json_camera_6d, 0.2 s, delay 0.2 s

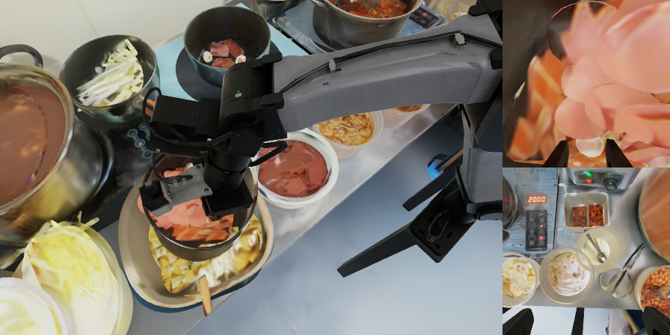R 614 -517 575, -31 10 94, 76 -58 31, 92. L -66 67 513, -26 59 77, -38 -79 48, 32. Camera 591, 0 -45 -89
{"right": {"position": [0.614, -0.517, 0.575], "rotation": [-0.576, -0.811, -0.104, 0.755, -0.577, 0.311], "gripper": 0.092}, "left": {"position": [-0.066, 0.067, 0.513], "rotation": [-0.889, 0.170, -0.426, -0.381, -0.790, 0.480], "gripper": 0.032}}

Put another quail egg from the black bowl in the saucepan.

{"right": {"position": [0.614, -0.516, 0.575], "rotation": [-0.577, -0.810, -0.105, 0.755, -0.577, 0.311], "gripper": 0.092}, "left": {"position": [-0.068, 0.070, 0.517], "rotation": [-0.888, 0.168, -0.428, -0.380, -0.792, 0.478], "gripper": 0.033}}
